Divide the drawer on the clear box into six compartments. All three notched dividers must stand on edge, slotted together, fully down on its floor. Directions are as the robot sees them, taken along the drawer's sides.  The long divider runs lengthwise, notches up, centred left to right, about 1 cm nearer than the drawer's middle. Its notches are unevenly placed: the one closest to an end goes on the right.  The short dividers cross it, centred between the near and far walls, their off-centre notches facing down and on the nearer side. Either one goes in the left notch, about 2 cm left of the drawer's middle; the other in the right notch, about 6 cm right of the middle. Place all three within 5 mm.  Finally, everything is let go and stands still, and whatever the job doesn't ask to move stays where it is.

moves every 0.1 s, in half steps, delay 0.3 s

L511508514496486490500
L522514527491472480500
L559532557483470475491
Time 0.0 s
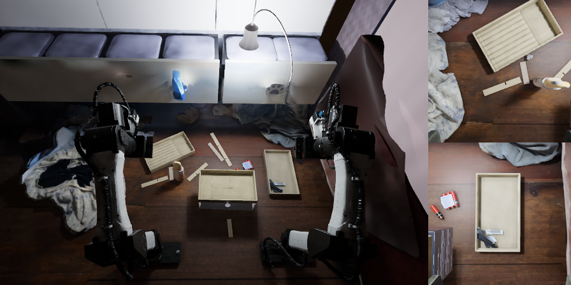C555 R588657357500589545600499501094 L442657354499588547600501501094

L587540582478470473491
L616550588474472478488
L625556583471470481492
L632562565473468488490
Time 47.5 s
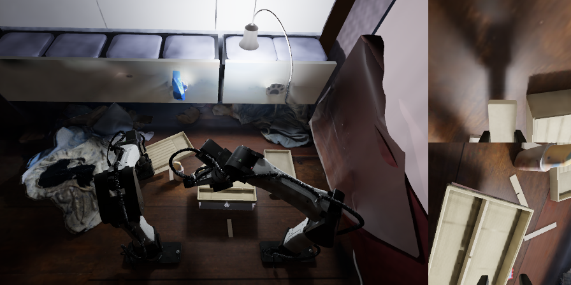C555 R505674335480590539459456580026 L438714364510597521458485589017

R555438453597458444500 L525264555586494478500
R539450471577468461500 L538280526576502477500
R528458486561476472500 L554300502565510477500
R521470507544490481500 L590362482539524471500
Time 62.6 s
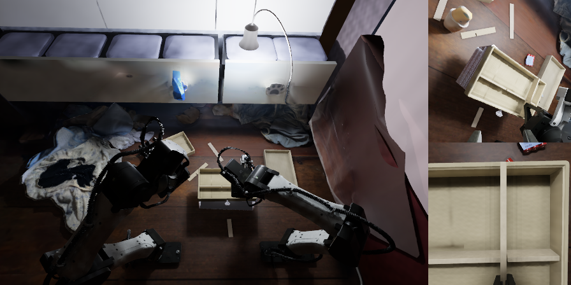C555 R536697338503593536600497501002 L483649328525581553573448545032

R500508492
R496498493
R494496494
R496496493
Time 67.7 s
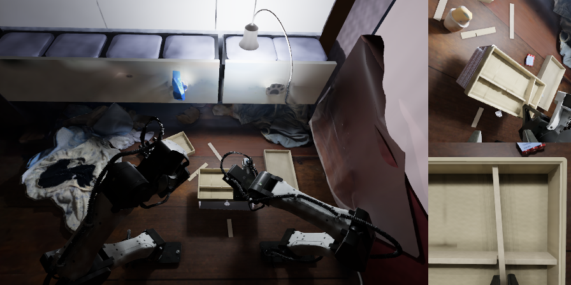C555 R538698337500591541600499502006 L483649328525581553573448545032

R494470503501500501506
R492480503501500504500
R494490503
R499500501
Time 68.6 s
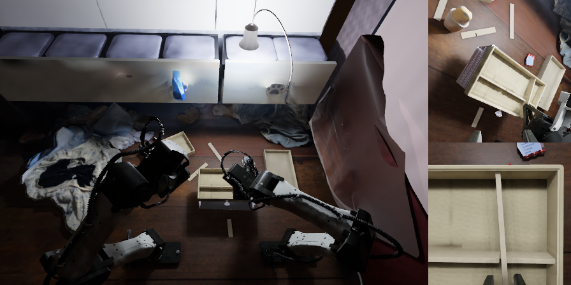C555 R537697337500591542600499502015 L483649328525581553573448545032

R497502500500500500493
R500502500500500500493
hold
hold
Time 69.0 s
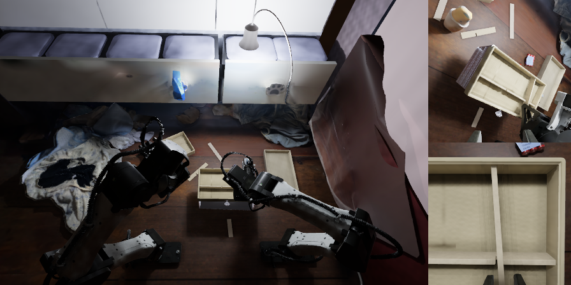C555 R538698337501591541600498502012 L483649328525581553573448545032

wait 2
R499500501
hold
R497500500
R494500500
R492500500
R492500500
R489500500
R487500502
R486500500
R484498502
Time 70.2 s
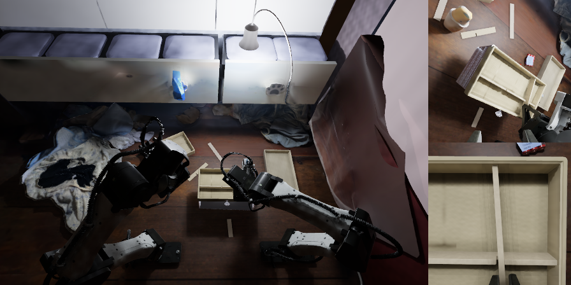C555 R538699336501591541600498502008 L483649328525581553573448545032

R486496503
R487496504
R487494504
R487494504
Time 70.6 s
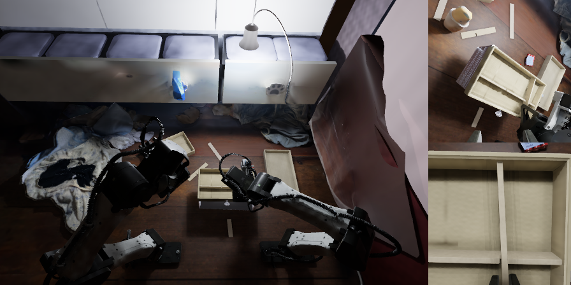C555 R537699336501591541600497504008 L483649328525581553573448545032

R487494504
R487492504
R489492503
R492490503
R496494501
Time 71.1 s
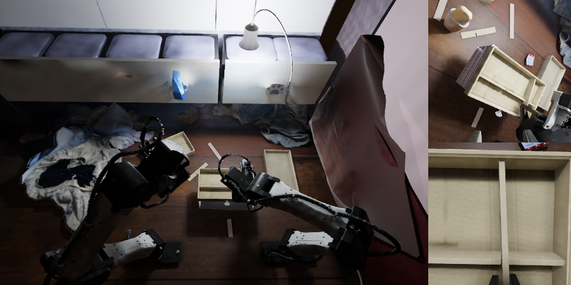C555 R536700336502591540600497503008 L483649328525581553573448545032

R499496501
hold
hold
hold
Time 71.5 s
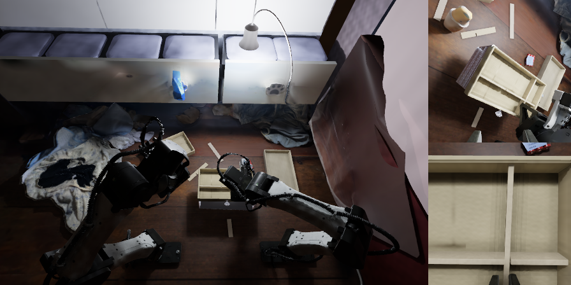C555 R535699337501591541600498502008 L483649328525581553573448545032

hold
hold
R501500501
hold
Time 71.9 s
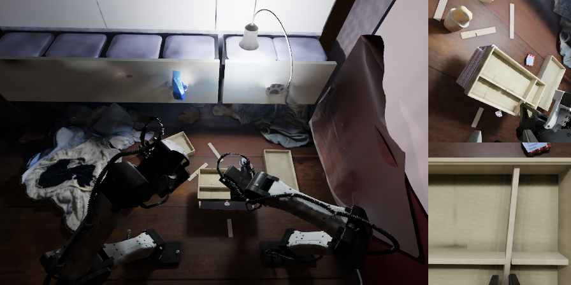C555 R535698337501591541600498502008 L483649328525581553573448545032

R504504501500500500508
R509508503500500500508
R510512501500500500505
R510516498
R511516497
R513516496
R513514496497500497493
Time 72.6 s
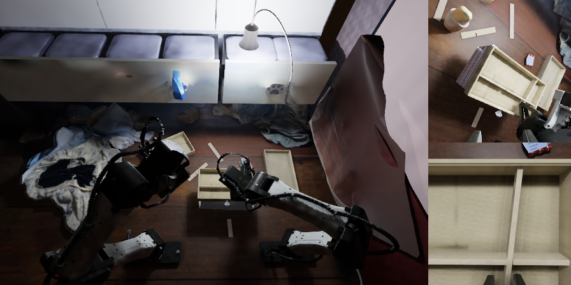C555 R535698337500591542600499502015 L483649328525581553573448545032

R511512497497500497493
R513512496497500497490
R513512496497500497493
R511514494
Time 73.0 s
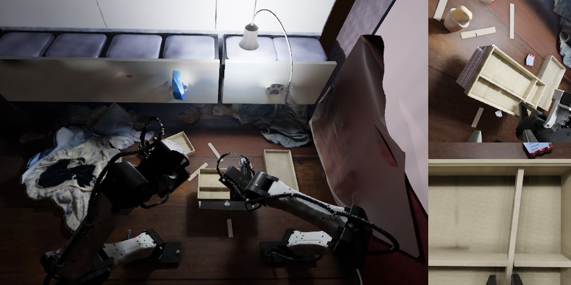C555 R535699337500591542600499502007 L483649328525581553573448545032

R510512496
R510512496
R510512496
R508512494496500496514
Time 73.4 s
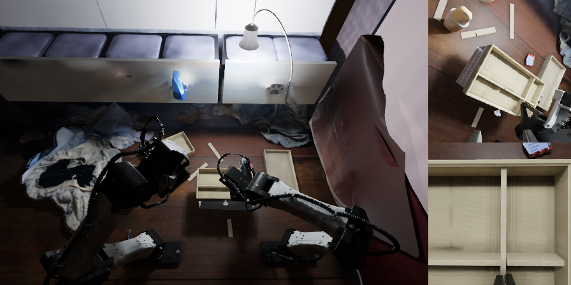C555 R535699337499590543600500502002 L483649328525581553573448545032

R508512494496500496508
R506510494
R496496499
R494494500
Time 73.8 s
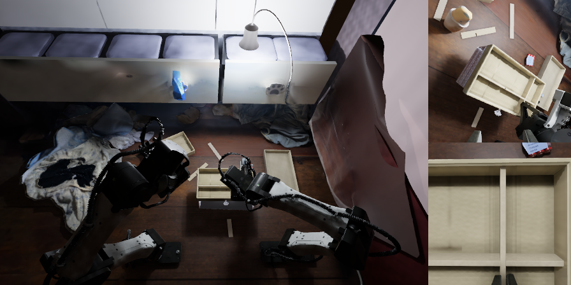C555 R537701337501591542600498501012 L483649328525581553573448545032

R494494500
R494494500
R503488494497498497500
R513484487493500493500
